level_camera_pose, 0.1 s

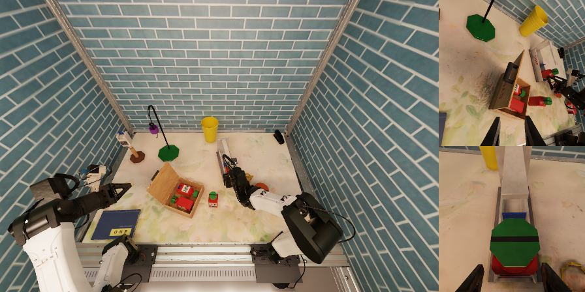R 69 715 410, -18 56 81, 98 2 20, 64. L -345 531 241, 42 57 71, 81 -58 -1, 26. Camera 801, 1 77 64, 100 -1 0
R517679352482556581598502520064 L414633310542557571581442499026

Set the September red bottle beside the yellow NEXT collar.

R521675342486561578598498520064
